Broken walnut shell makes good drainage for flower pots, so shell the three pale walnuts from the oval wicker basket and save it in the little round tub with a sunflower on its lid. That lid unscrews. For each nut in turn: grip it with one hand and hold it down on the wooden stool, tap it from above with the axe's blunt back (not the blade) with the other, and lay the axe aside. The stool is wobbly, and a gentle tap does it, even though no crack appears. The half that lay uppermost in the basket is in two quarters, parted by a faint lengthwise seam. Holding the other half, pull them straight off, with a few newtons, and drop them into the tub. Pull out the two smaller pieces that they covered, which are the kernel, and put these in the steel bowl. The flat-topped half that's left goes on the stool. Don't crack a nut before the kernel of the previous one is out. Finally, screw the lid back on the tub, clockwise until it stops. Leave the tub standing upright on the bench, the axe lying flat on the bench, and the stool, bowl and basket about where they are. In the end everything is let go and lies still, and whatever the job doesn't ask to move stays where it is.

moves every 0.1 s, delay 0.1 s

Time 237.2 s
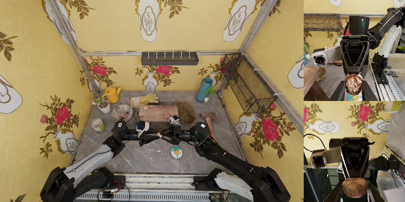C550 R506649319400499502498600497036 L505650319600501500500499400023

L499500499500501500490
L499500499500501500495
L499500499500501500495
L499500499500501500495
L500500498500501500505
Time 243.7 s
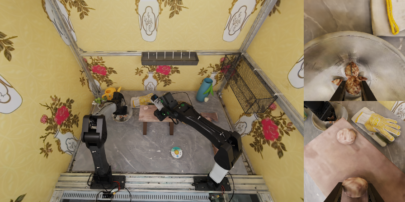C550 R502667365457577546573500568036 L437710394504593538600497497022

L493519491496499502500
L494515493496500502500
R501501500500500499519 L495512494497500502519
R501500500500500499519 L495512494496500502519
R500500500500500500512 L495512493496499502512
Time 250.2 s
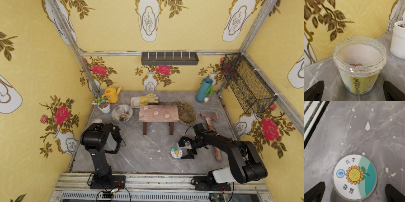C550 R539713317429569490486501599088 L399709359420520556558502581088

R486515496499501500500 L486502523502504500500
R489515492498499499500 L485504519502502500500
R494510493 L493501516502503500500
R497505498 L498498513502503500500
R500504499498501498492 L503495511503504500492
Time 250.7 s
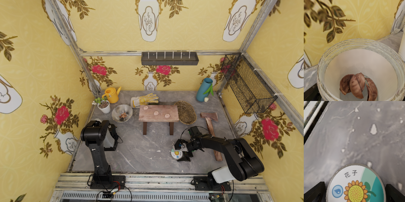C550 R534718315428569488485502599088 L392712363419521555556502583088

R501504499498501498492 L503495511503504500492
R501504499498501498484 L503495511503504500484
R502504498498501498484 L503495510503504500484
R502504498498501498484 L503495510503503500484
R502504498498501498492 L503495510503503500484
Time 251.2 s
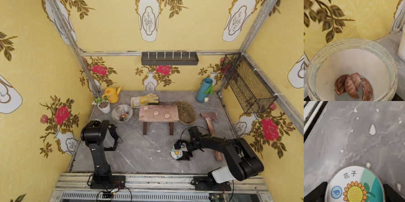C550 R534718315428568488485502599080 L393712363419521555557502582072

R502504498498501498492 L503495510503504500492
R502504498498501498492 L503495510503503500492
R505491490494500497490 L508494511495508499492
R508478482489499495490 L512493512488512498490
R511454481487499495490 L524486515482525496490
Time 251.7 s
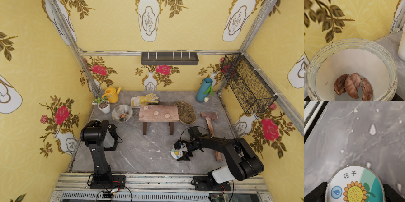C550 R534717314429569486485504599080 L393712363420522556558504581072

R511433488489500496490 L533480518480536494490
R511417494495501498490 L541480511483543493490
R512412492496501499490 L547484505485547493490
R514416492498502499490 L555495494487548492490
R515420494500502500490 L561498488489549492490
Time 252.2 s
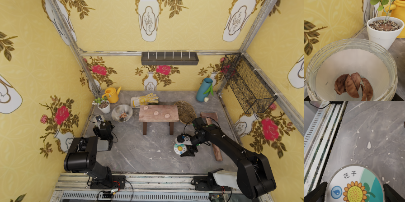C550 R536691315430569485487509599080 L402701365448538577585510552072

R508435500503503501490 L567497483493549491490
R501446505505503502490 L570495479496549490490
R492467500506500502490 L574494475500548490490
R486481497506498502490 L577494472502548489490
R488490495504498501490 L578492469504547488490
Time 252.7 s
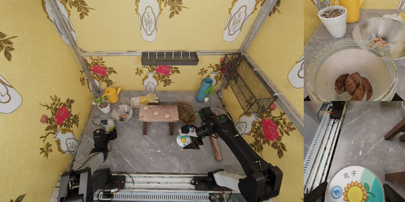C550 R537670317428569491490504599080 L421701354496548588600503503072

R493491499505500501490 L577488468506546488490
R499492503505501501490 L575483468508546488490
R500492502505501501490 L575480467510546488490
R500492501505500501490 L574476466511546488490
R500492501505500501490 L573472465512546489490
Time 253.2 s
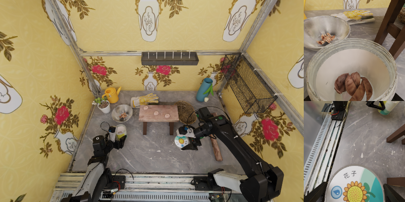C550 R534669316429569490490504599080 L444700342543542580590489457072

R500492501505499501490 L569466466513546490490
R500492501505499502490 L567463467514545490490
R500492501505499502490 L565458470516545491490
R500492501505499502490 L564451474518544491490
R500492501505499502490 L565444479523544491490
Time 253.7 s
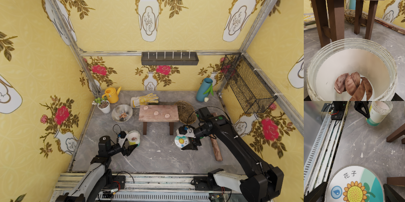C550 R534670316429569490490504599080 L468696329581533548555482419072

R500492501505499502490 L567440482526543491490
R499492501504499502490 L572447483526542490490
R499493501504500501490 L575455483525540490490
R499495502 L571466482522535489490
R499496502 L566473481519530489490
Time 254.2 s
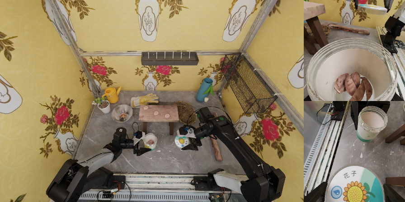C550 R534669316428569491490502599080 L495688322597525505508489401072

R499497502 L550481482513523490490
R499497502 L537487483508517492490
R499497502 L521485490507511492490
R499497501 L513481495507508492490
R499497501 L509477499508506492490
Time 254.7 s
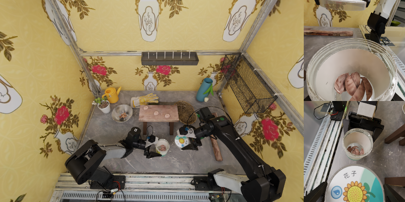C550 R534668316428569492490501599080 L510691315596524485487492401072

R499497501 L508476499508506492490
R499497501 L508477498507506492490
R499497501 L508478498507506493490
R500497501 L508478498507506493490
R500498502 L508478498507506493490
R500499501 L507479497507506493490
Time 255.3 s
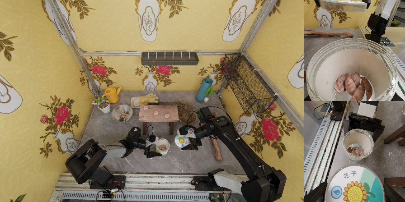C550 R534668316428569492489500599080 L510691316596524485486493401072

L507480497506506493490
L505482497506505494490
L504484496505505494490
L504484496505505494490
L504484496505505494490
L504484496505505494490
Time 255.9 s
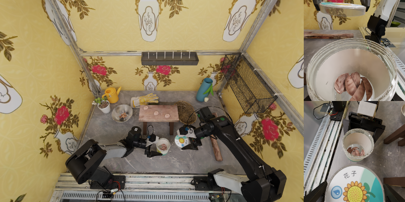C550 R534668316428569493490500599080 L511689316596523485486495401072

L504485496505505494490
L504485496505505495490
L504485496504505495490
L504486496504505495490
L504486496504505495490
L504486496504505495490
L504486496504505495490
L504486496504505495490
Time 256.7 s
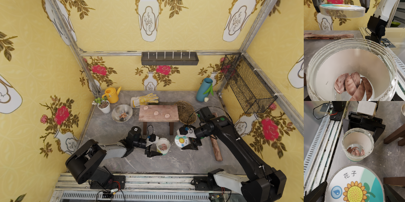C550 R534668317428569493490500599080 L511689316596522485485495401072

L504487497504504495490
L502490498504503496490
L501494499502502498490
L500496499
L500497500
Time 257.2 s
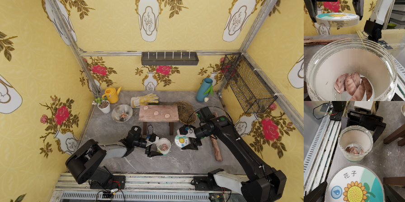C550 R534668317428569493490500599080 L512686315596519481481498402072

hold
hold
R490499497499491501490 L500502502500499501490
R479498493499483502490 L500506503498498502490
R465499491497474502490 L500506503498498502490
R458502488495470502490 L500506503498498502490
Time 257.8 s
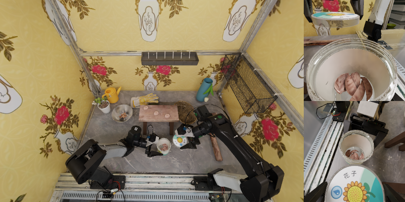C550 R530667317429569487480498598080 L512686315596519481481499402072

R459502491495473502490 L500506503498498502490
R463502493496477503490 L500505503499498502490
R474503491496484502490 L500504503
R481505488495488501490 L499503503
R491505488494493500490 L499503503
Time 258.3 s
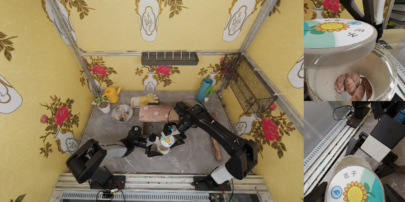C550 R515667317436569467452499588080 L512687315596519481481498402072

R496503491494496500490 L500503503
R500502494494498500490 L500503502
R500502494495498500490 L500503502
R500502495495499500490 L500503503
R500502495495499500490 L500503503
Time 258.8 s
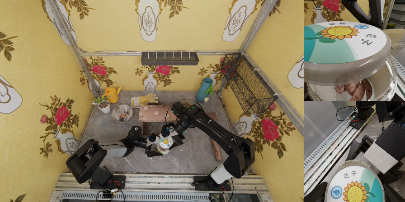C550 R513668315438569463448499585080 L512687315596519481481498402072

R500502495495499501490 L500502503
R500502495495499500490 L500502503
R500502495495499500490 L500502503
R500502495495499500490 L499502503
R500502495495499501490 L499502502
R500502495495499500490 L500502502
R500502495495499500490 L500502501
R500503496495499500490 L500501502
R500503496495499500490 L500501502
R499503496496499500490 L500501502
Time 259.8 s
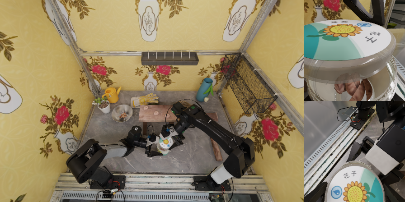C550 R513668314438569462448500585080 L512687315596520481482498402072

R499502496496499501490 L500501502
R500502497496499501490 L500501502
R500502497496499501490
R500502497496499500490
R500502497496499500490
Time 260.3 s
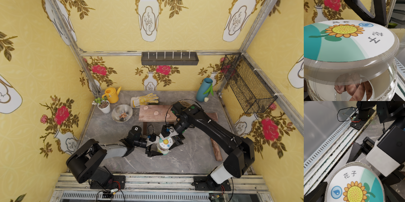C550 R513668314438569462448500585080 L512687315596520482482497402072

R500502497496499500490
R500502497496499500490
R500502497497499500490
R500502497497499500490
R495503499496500505490
R490505501496500510490
R492510501495500508490
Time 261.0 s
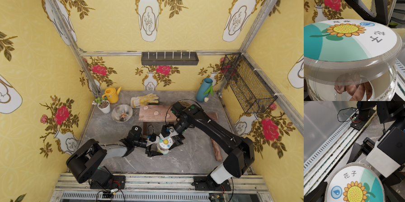C550 R513668314437567461448500585080 L512687316596520482482498402072

R496515500495501504490
R497514499497501500490
R497515497499502496490
R497513496500501495490
R498514493501499494490
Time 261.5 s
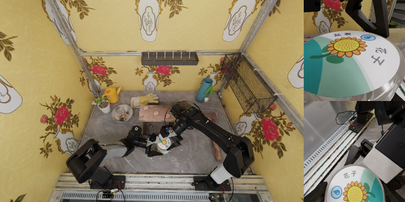C550 R511671314435565460448500585080 L512687316596521482483497402072

R504513493501495495490
R509513492501492495490 L500498500
R507512496500491496490 L500497500
R503511501499491496490 L500497500
R501511503499493497490 L500497499
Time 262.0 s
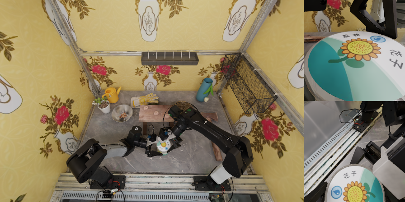C550 R510672312438566458443499582080 L512688315596521482483496402072

R503511500499496497490 L500497499
R505510499500497497490 L500496499
R504510499499498497490 L500495499
R504510499499498497490 L501495499
R504510499499499497490 L501495498
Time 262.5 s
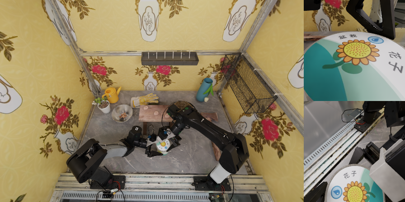C550 R510672313440566455440499580080 L512688316596522483483496402072

R504510499499499497490 L500495499
R504510499499499497490 L500495499
R504510499499499497490 L500495499
R504510499499499497490 L501495498
R504510499499499497490 L500495499
R504510499499499496490 L500495499
R504509499499499496490 L500495499
R503508500499500497490 L501495499502501497490
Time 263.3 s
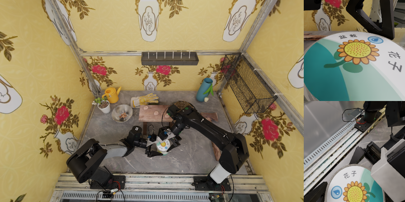C550 R510672313441567455439499579080 L512689316596522483483495402072

R502507500 L501494499502501497490
R502506500 L501494500502501497490
R501505500 L501493499503501497490
R501505500 L501493499503501497490
R501505500 L501493499502501497490
R501505500 L500493500502501497490
R501505500 L500493500503501497490
R501505500 L501493499503501497490
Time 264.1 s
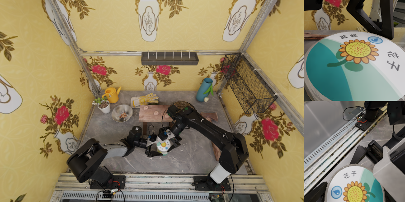C550 R510673312442568455439500579080 L512689316596523482483494402072

R501504501 L501492499503501497490
R500503501 L501492499503501496490
R500503501 L501491500503501496490
R500503501 L501491500503501496490
R501495499498500498490 L501496500502500498490
R501495499 L501496500
R501495499 L501496500
R502495499 L500496501
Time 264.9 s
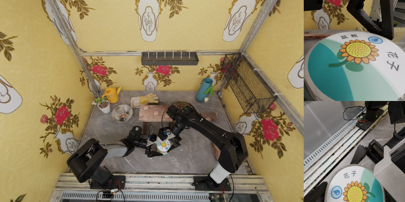C550 R511674312442568454439502579080 L512690315596523482483494402072

R502495499 L500496501
R502496499 L500497501
R502497499 L500498500
R501497499 L500498500
R501498499
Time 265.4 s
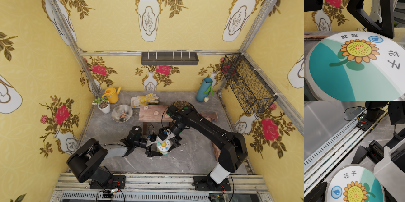C550 R511673312443568454439502579080 L512689316596522483483495402072

hold
hold
hold
R498499507500507501490
R495500514500513502490
R497501512500512501490
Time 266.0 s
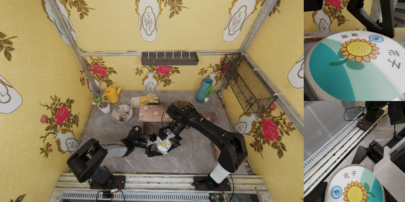C550 R511673312443568454439503579080 L512689316596522483483496401072

R500500507501509502490
R500499504501505502490 L500498499
R499499503502504503490 L500498499
R499498502502502503490
R498496502502502503490 L499501499
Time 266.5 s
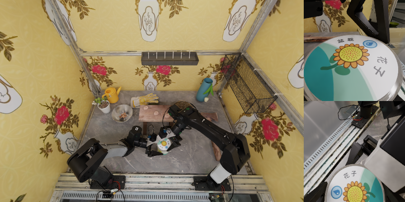C550 R511674314440568458447506584080 L512688316596521483483497401072

R498496502502502503490 L499502498
R498496502502502503490 L499502498
R498496502503502504490 L499502499
R498496502503501504490 L499502499
R498496502503501504490 L499502499
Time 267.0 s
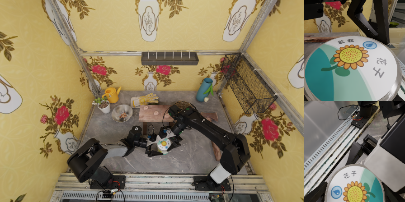C550 R511674314440568458447506585080 L512688316596521483483497401072

R498496502502501503490 L499502499
R498496501502501503490 L499502499
R498496501502501503490 L499502499
R498496502502501503490 L499502498
R498496502502501503490 L499502498
R498496502502501503490 L499501499
R498496502502501503490 L499502499
R498496502502501503490 L499502499
R498496502502501503490 L499502498
R498496501502501503490 L499502498
R498496501502501503490 L499502499
R498496501502501503490 L499502499
R498496501501501503490 L499502499
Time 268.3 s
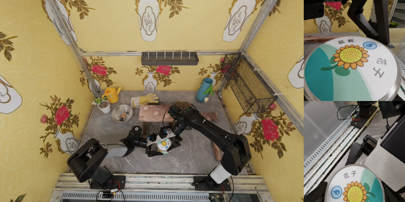C550 R511674314439568459448504585080 L512688316596521483483497401072

R498497501 L499502498
R498497501 L499502498
R498497501 L499502499
R494501507502504503490 L499502499
R489505513502508503490 L499502499
R487503518501519502490 L499502499
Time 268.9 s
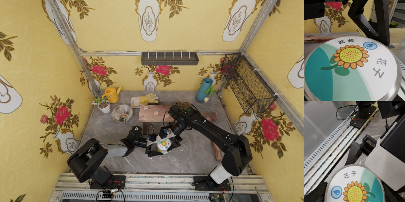C550 R511674314438568460449504586080 L512688316596521483483497401072

R486501522501529501490
R488498525502538501490
R490495528503543501490 L501498499
R493495529503547500490 L500498498
R496497531502551499490
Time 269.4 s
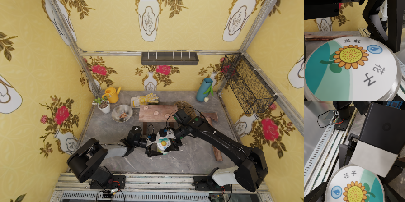C550 R510675315428567482482507598080 L512689316596522484484495401072

R500498531503553499490 L500499498
R504498531503556499490 L500499498
R507499528503554499490 L500499498
R509500525503553499490
R509500522503546498490
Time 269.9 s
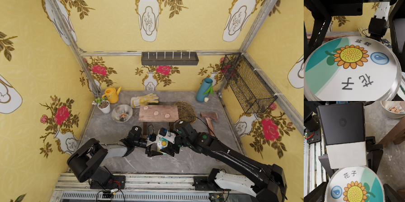C550 R510675316431569520533507594080 L512689316596521483484496401072

R509501518503540498490
R508501516504533498490
R508502516504530498490
R509502517504529498490 L501500503
R510502517503529498490 L501500504
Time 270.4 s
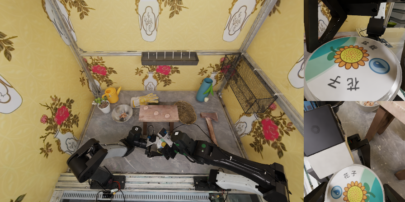C550 R510675316442570541562506578080 L512689315596521481481496402072

R510502517503529498490 L500500504
R511501518503530497490 L500499505
R512501518504531497490 L501499505
R513501519504532497490 L501499506500497500490
R512501518505531498490 L501498507500497500490
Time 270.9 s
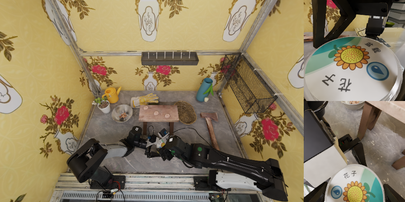C550 R510675315452572551577506564080 L512689314595521479480495402072

R511501517505530498490 L501498507500497500490
R507501517505526499490 L502499510501494501490
R503500518505523500490 L502500513501492501490
R504499520506521501490 L503500516501491501490
R505499522506520502490 L503500518501490502490
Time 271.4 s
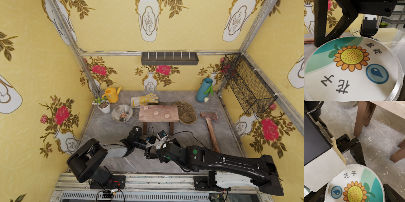C550 R509675312460574554582503557080 L511689311594520473474495404072

R506498523506519503490 L503499519501490502490
R506500523506519503490 L504498519501490501490
R506499523506519503490 L504498519501490501490
R506499523506519503490 L504498518501490501490
R506499523506519503490 L504498519501490501490
R506499523506519503490 L504498519501490501490
R501498512504509502490 L501500509500495501490
R497497501501500502490 L499502499499500501490
R497497502 L499502499
R497497502 L499502500
R497497503501501502514 L499503501
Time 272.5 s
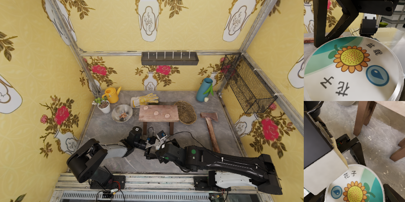C550 R508675312461575554583502556080 L511689310594520473473494404072

R497497503501501502510 L499503501
R497497503501501502507 L499503501
R498497503 L499504500
R498497504502502502500 L499504500
R498497504502502502500 L499504499
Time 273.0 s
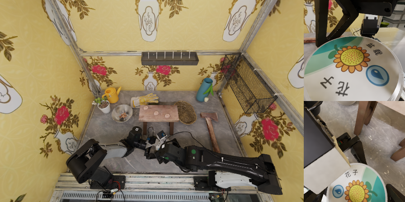C550 R508675312461575553582503556088 L511689311594520474475495403072

R510491497502504499500 L499504499
R523485490501506496500 L498504499
R527480485502506498500 L498504499
R523474482504505502500 L499504499
R515477483504502504500 L490512504495492507490
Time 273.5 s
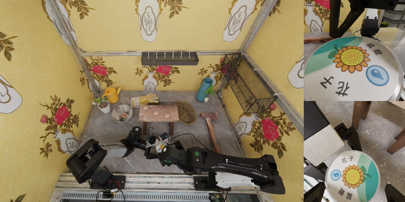C550 R513674308464577553584502554088 L511689311594520474475495403072

R508482484504500504500 L481521510492484512490
R503486493504500503500 L462527514489472518490
R501488499504501503500 L448532517487464521490
R500490504504502502500 L439531518488459521490
R499490504504502502500 L437529519490457520490
